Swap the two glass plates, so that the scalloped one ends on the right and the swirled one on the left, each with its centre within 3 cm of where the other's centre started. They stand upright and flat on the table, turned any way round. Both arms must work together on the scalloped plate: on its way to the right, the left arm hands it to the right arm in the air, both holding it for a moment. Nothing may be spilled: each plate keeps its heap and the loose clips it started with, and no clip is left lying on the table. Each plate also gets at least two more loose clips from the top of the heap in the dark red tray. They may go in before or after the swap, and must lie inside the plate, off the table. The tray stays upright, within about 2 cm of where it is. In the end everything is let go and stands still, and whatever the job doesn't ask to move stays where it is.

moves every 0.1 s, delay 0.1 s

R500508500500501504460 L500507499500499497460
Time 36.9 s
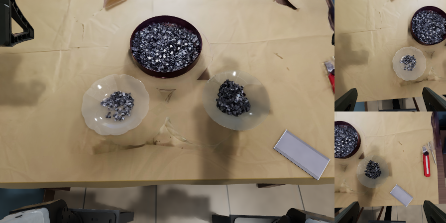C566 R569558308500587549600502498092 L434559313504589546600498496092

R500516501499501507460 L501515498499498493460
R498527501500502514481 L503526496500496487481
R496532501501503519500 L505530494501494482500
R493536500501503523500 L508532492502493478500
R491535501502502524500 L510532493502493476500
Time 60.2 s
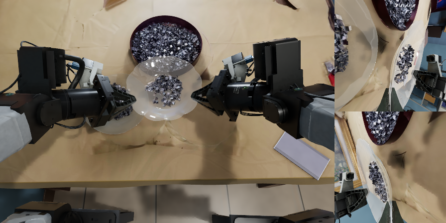C566 R512611314427559535554581476004 L477611310572559536552419528004

R499501497
R499500498
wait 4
L500499500500501500537
L500499501500501500537
R499496502 L499500502501500501523
R499491506503499502497 L497502503500498503500
R499491506503499502497 L496503504500498503500
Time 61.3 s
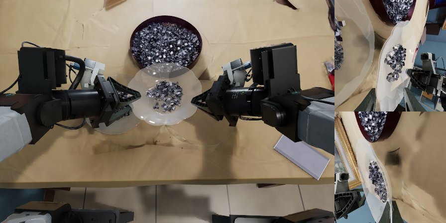C566 R513614311429561533555579472004 L479610309575557534550418527040

R499491506503499502497 L496502504500498503500
R499491506503499502497 L488494499500498503500
R498491505503499502497 L481487494500498503500
R509493505503499502497 L476479498502498506491
R521495505503499502497 L476471506505497509491
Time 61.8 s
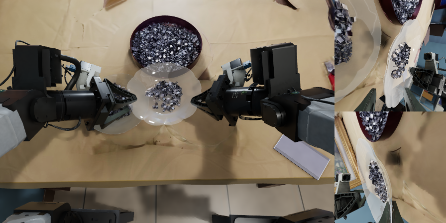C566 R512613312428560533554580473004 L475609307573561532552421533038

R534499503503499501497 L488482518505497513485
R539501501503498501497 L498496525503495516489
R537501500504496501497 L504509526499493517494
R536500501505495501497 L505515526495491518500
R536500500506494502497 L503516528495489518500
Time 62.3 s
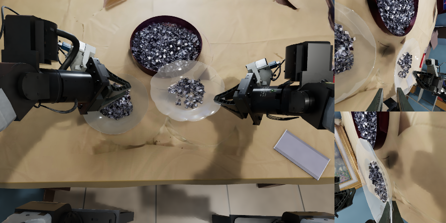C566 R528614313428560535552580469004 L475604314562570535564429529021

R538501500507494502497 L502514530496488518500
R524499500507494502497 L498511521497489514500
R524499500508494502497 L498510521497489514500
R528499498506495502497 L500511524497489515500
R536502498505496503497 L504513527497489517500
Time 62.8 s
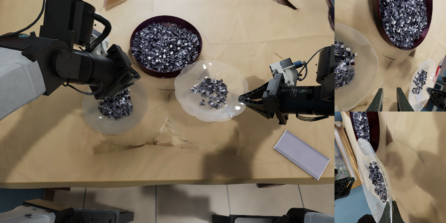C566 R542615313427559535552580471004 L478607323545581536574443535021

R525501500506496502497 L499512518497490513500
R523505500507495502497 L498512520497489515500
R526508499505495502497 L500512525497488518500
R525511497504496503497 L503512526497489517500
R517517498505497502497 L503515529497488520500
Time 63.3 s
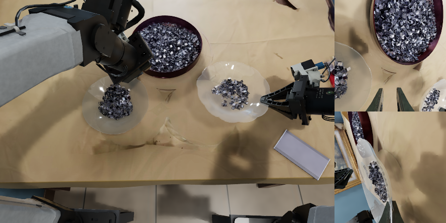C566 R556617314426558535551581473004 L483610332528589535581459542021

R506519497504497502497 L502514531498487521500
R500517495501498503497 L501512528499489518500
R497510494499499504497 L498511523500489517500
R496505493498499504497 L496509521500489516500
R495503493498500504497 L498508520500490514500
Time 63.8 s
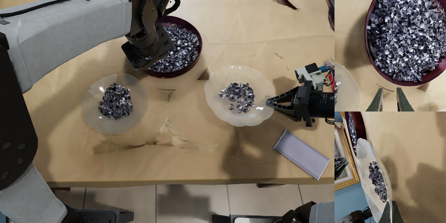C566 R561623315426557535553582478004 L487614342505595532584479549021

R495502494498500504497 L498509517500492513500
R495502493498500504497 L496508513500493511500
R495502493498500504497 L496507511501493509500
R495502494498500504497 L496506509501494508500
R496502494498501504497 L496507508500494508500
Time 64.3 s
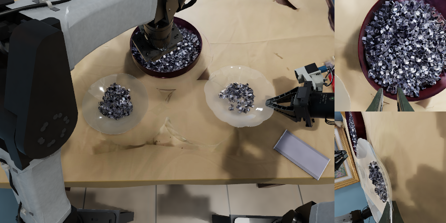C566 R561623315426557535553582479004 L489616348493595531584489553021

R496501495498501503497 L497507508500494508500
R496501495498500502497 L497508508500494508500
R497501497 L496507506500495507500
R498501498 L495506503500495506500
L494505501500496504500
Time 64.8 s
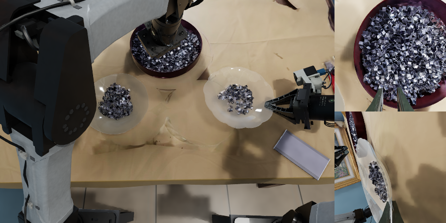C566 R560623314424555535551583478004 L490617351486594531583494556021

L494505500500496504500
L494506499500497504500
L494506499500497504500
L495506499500497503500
L497505499
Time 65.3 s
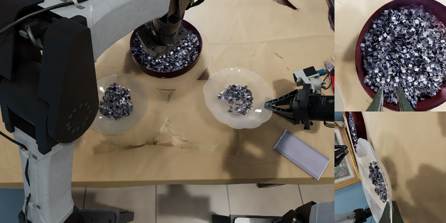C566 R560623313424555535550583477004 L489617352484594531582495557021

L498503498
L499502498
L499501499
L499501499
L499501499
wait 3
L499501499
hold
hold
R499507502 L497502497
R498514504 L495502495499500502500
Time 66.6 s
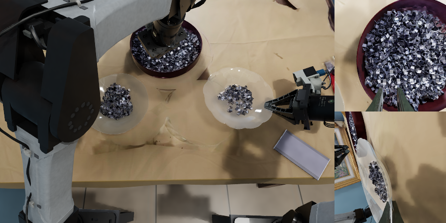C566 R560624313424555535550583477004 L489618351482593531581497559021

R499516503 L495502495
R498514502 L496499498500500502500
R497507501 L497501499
R498503502 L498502501500500501500
R498500502 L499509501498500502500
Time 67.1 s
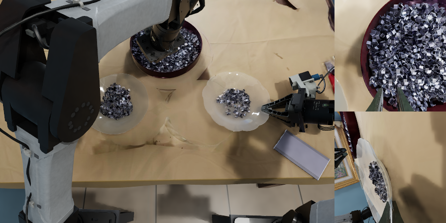C566 R560629313424555535550583477004 L487620350480594528581500559021

R498500502 L499514501497500502500
R498500502500501500524 L500516502497500502500
R498500502500501500524 L500512503498500502500
R504496498500503499515 L501504505
R511493494500504496500 L502499506
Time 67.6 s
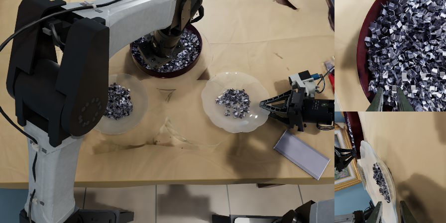C566 R559628314423553536548585477027 L487626348477594524581505559021

R519486492503508494500 L502498506
R526479491505510493500 L502498506
R521484493503508494500 L502498506
R516485494502506494500 L502498506
R512486494501504495500 L502498505
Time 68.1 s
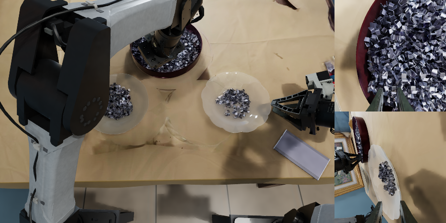C566 R564622312428553545548585477027 L487626349476594524581506559021

R512484493501504495500 L501498504
R513486495501504495500 L501498502
R512490497501503494500 L500498502
R510491499501502495500 L500498501
R509490499501501495500
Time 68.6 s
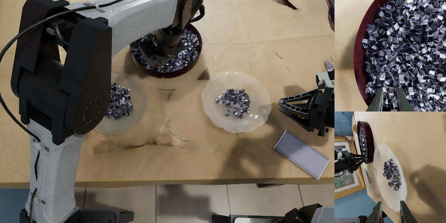C566 R566617310430553548547585475027 L487626349476594524581505559021

R509489500501501495500
R510488502502501494500
R511486504503501493500
R512488505503501493500
R512490505503501493500
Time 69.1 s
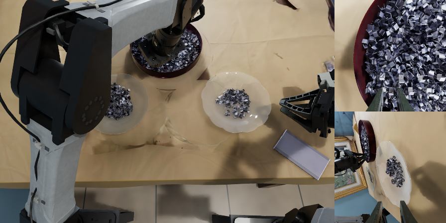C566 R565614309430553548546585474027 L487626350476594524581505559021

R511493504502501494500
R511494503502501494500
R511494503502501494500
R511494504502501494500
R509496503501500495500
R506500501500500496500
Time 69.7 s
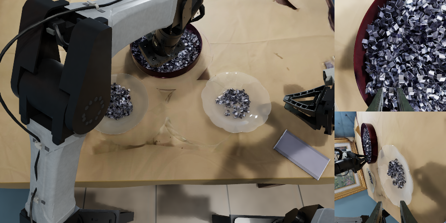C566 R567612310432553550548584476027 L487626350476594524581505559021

R504502499499500497500
R502502499
hold
hold
hold
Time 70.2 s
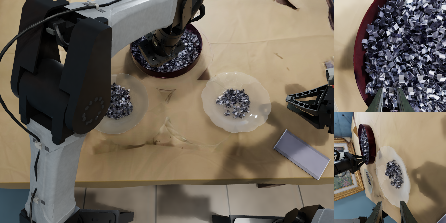C566 R568612310433556549550583475027 L487626350476594524581505559021

hold
L500499500501500500495
L500499500501500500495
L500499500500500500492
L500499499500500500493
L500499500500500499495
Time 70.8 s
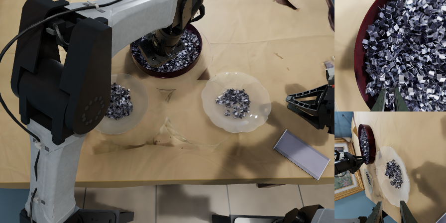C566 R568612310433556549550583475027 L487626350476594524581505559011

L500500500500500499495
L500500499500500500495
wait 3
L500491499502500499506
L500482499504500498500
L500473500505500497500
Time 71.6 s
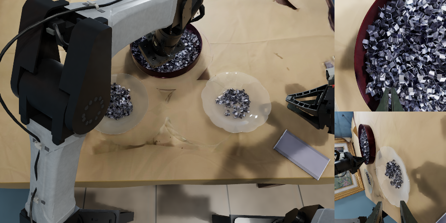C566 R568612310433556549550583475027 L487626349476594524581505559005

L501467501507500496500
L501475501505500497500
L500487499503500498500
L499497498
L499500498
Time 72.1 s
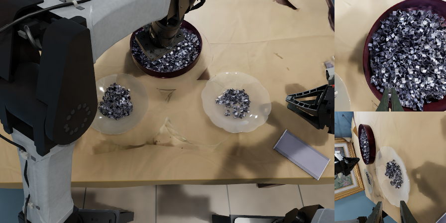C566 R568612310433556549550583475027 L487617350480593530581499559005

L500498499
L500497500
L500497500
L500498500
hold
hold
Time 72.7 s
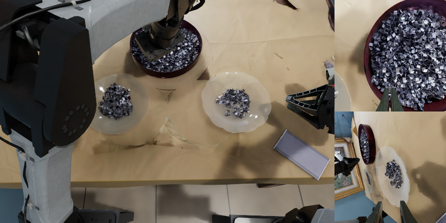C566 R568612310433556549550583475027 L487617350480593531581498559005

hold
hold
R494500505501497497493 L495494493
R488501511502495495493 L489488487499500500500
R480501518503492491500 L482483478
R475503521501491489500 L478482473499501500500
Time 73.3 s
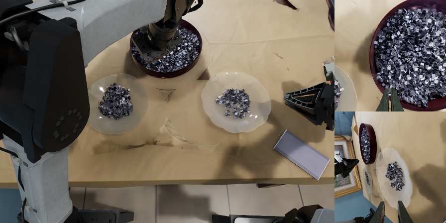C566 R566612313433556549555582481020 L485615347480593530581498559005

R478505517499493490500 L478487475
R480506517498495490500 L476495475497501500500
R480507519498495488500 L474504472497501500500
R479506520498494487500 L474507470496501500500
R479506521499494487500 L474506469497501500500
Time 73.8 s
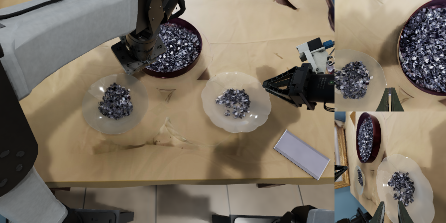C566 R555611322435563543568574495020 L475611335479593530581499559005

R481508522499494486500 L474506469497501500500
R482511522498494486500 L474507470497501500500
R479515524498493485500 L475513471497501500500
R477517527499492484500 L475519472497502500500
R483516521499495486500 L481518477496502500500
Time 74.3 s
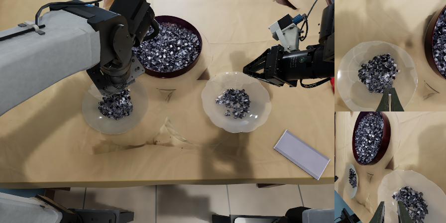C566 R543610332441571538579560512020 L463613320479593529580499559005

R483516523499495485500 L486521483496502500500
R481517525500494483500 L490525488497502500500
R483517522499494485500 L492523489497501500500
R482519521499493484500 L493523490496501501500
R482519524500492482500 L495521493
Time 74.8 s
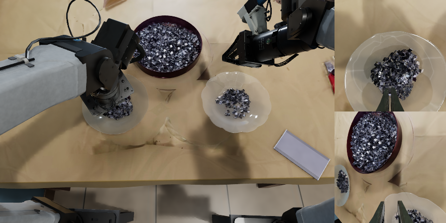C566 R534611341448578535585547523020 L459621315479594528581500559005

R484518521501493484500 L496518494
R482519521501492484500 L497513495
R482520524501492482500 L498508498
R484520522501493484500 L499506499
R482521522502491483500 L498506499
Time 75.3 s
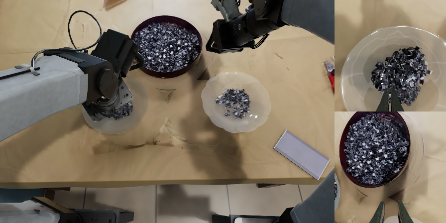C566 R524612351456584533588531536020 L458624314479594528581500558005

R483521523502491482500 L498506499
R485521522502492483500 L499506499
R486521519501493484500 L499506498
R489521517501494485500 L500506499
R491520517501495486500 L500505499
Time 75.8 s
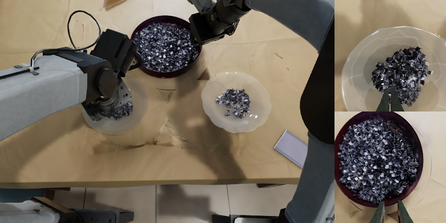C566 R515613360466588532586516549020 L457624314480594527581501558005

R492520513501496488500 L500504499
R494520510500497489500
R496520507499497490500
R497520506499498491500
R497520506499498492500
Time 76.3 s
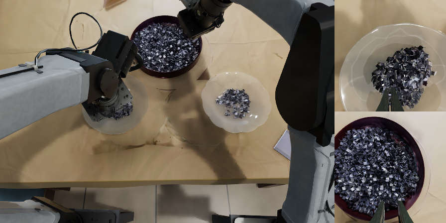C566 R511614365472590533583506555020 L457626313479594526581502558005

R497520506498498492500
R496520505498498492500
R497520504498499492500
R499520502498500493500
R500520501498500494500
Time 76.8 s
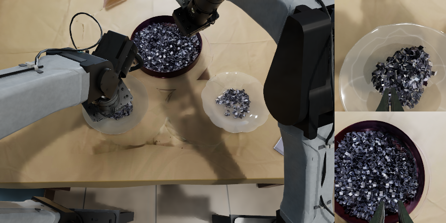C566 R508614367474591534581502558020 L457626313479594526581502558005

R502520500498501495500
R502519499498501496500
R501520499497501496500
R502520499497501496500
R501519498497501496500
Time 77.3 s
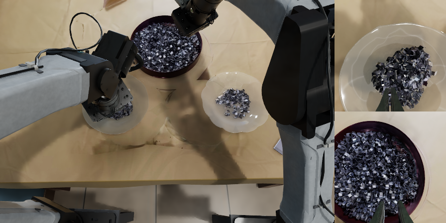C566 R508616367475591533581501558020 L457626313479594526581502558005

R501512499498501497500
R500504499
hold
hold
hold
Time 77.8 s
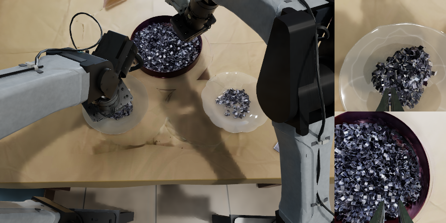C566 R509619367479592532581499558020 L457626313479594526581502558005

hold
R503502499500501499500 L500499500501500500516
R505503498499501498500 L500499500501500500516
R505506498 L500491501500500500510
R504508498 L500485501
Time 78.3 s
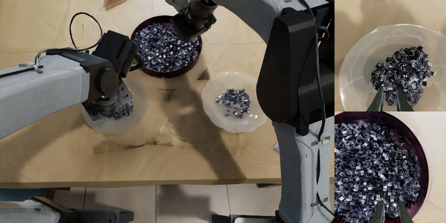C566 R509619367479592532582498558020 L457626314480594526581502558020

R503508497 L500482503
R503511497498500499500 L502478510503500499500
R503513497497500499500 L502478511504500498500
R503514496497500498500 L503478511504500498500
R503514497497500499500 L502480509503501499500
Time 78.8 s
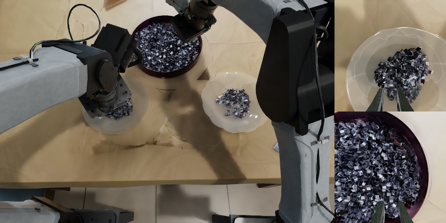C566 R509620367480593532582498558020 L457623314479595524581504559020

R502511497 L503480509503501499500
R502508497 L502483508503501499500
R502510497497500499500 L502486507503501499500
R502513497497500499500 L501489505503501499500
R502512498 L501489504
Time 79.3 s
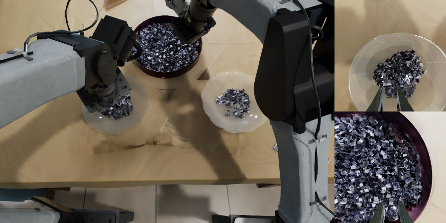C566 R509623367481593530582498558020 L457620315479595525581503558020

R502507499 L501490504
R501503499 L501490503
R501502499 L502490504
R501502499 L501492503
R501502499 L501496502
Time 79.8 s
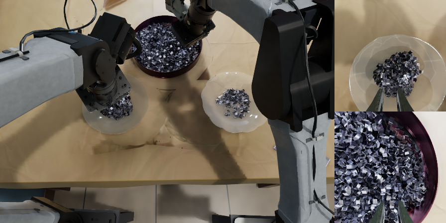C566 R510625366481594529582498558020 L458618316479594526581502558020

R501502499
R501501499
R501502499
R501502499
hold
R501502499
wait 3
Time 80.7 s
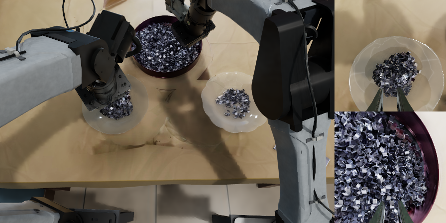C566 R510625366482594529582498558020 L458617316480594527582501558020

hold
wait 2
R501499500500500500495
R501499500500500500495
R501499501500500500492
R500499500500500500493
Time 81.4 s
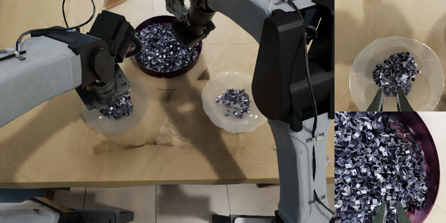C566 R510625366482594529582498558014 L458617316480594527582501558020

R500499500500500500495
R500499500500500500495
R500499500500500500495
hold
hold
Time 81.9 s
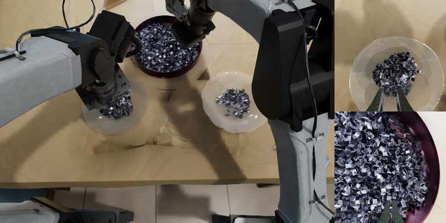C566 R510625366482594529582498558005 L458617316480594527582501558020

hold
R500490501502500500506
R500481501504500501500
R500473501505500502500
R500465500506500502500
R500465500506500502500
R500468500506500502500
R500475500505500502500
R500481500504500501500
R500482500504500501500
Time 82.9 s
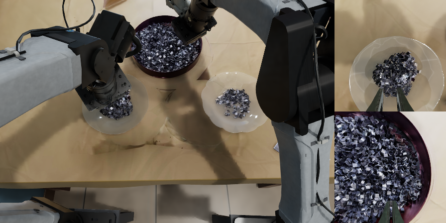C566 R510621366481593531582498558005 L458617316480594527582501558020

R500481501504500501500
R500482502504500501500
R499487502503500501500
R500494501
hold
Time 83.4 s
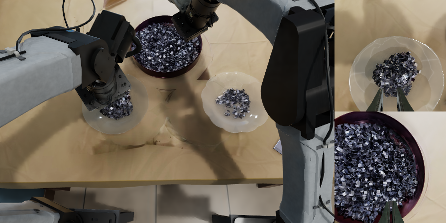C566 R510617366480592534582497558005 L458617316480594527582501558020

hold
hold
R504496493
R509490485
R515484475499500500500 L505499506
R519480471 L511498511
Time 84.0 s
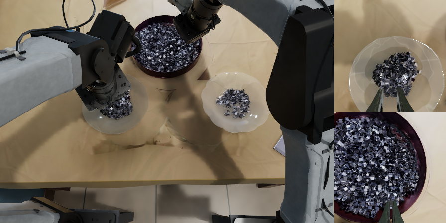C566 R512615361480593532582497558005 L458617317480594527582501558020

R519483474500500501500 L512500514
R522493472 L518501517500499500500
R522502469498499500500 L524501522
R522507465496498500500 L528500526
R521507466497498501500 L528501528501499499500
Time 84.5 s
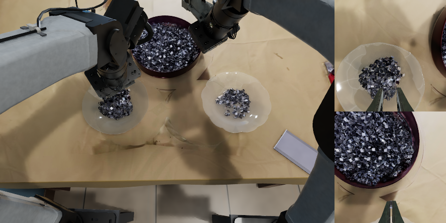C566 R520610350481593533582496557005 L464615325481594527582500557020

R521507465498498502500 L528502528
R521507464498498502500 L528503528
R520507464497498502500 L530505528501498500500
R520508465497498502500 L531506529
R519509466497498502500 L529507528
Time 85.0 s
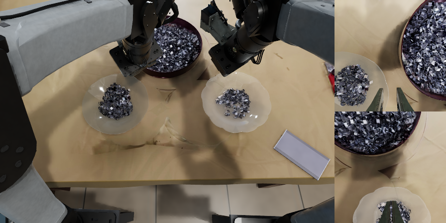C566 R531612335482593531582497556005 L476615338482594529582498557020

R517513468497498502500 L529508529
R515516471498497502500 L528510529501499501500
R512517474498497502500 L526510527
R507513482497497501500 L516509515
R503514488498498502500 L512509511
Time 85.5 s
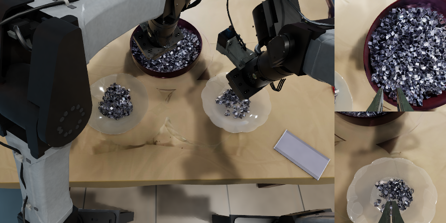C566 R539616323482594530582498557005 L488617350484594530582496557020

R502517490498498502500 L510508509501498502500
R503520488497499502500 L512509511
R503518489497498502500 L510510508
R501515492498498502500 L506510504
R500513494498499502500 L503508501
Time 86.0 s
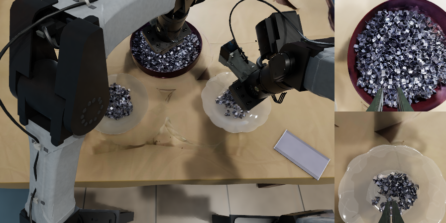C566 R541622319481594530582498557005 L492617354484594530581495558020

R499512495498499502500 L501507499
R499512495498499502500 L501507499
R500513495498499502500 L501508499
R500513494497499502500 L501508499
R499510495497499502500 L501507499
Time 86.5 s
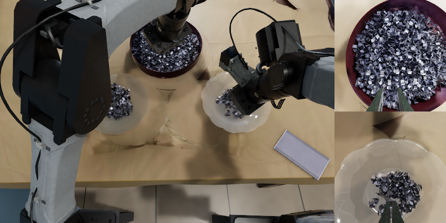C566 R542625318481593531582497557005 L492618355483594530581496558020

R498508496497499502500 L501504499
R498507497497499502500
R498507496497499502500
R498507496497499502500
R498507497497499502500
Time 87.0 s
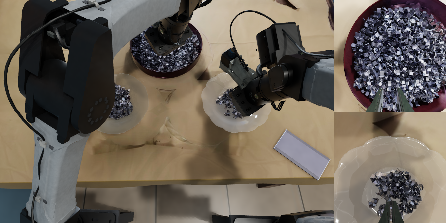C566 R542626318481593530582498558005 L492619354481593530581497559020

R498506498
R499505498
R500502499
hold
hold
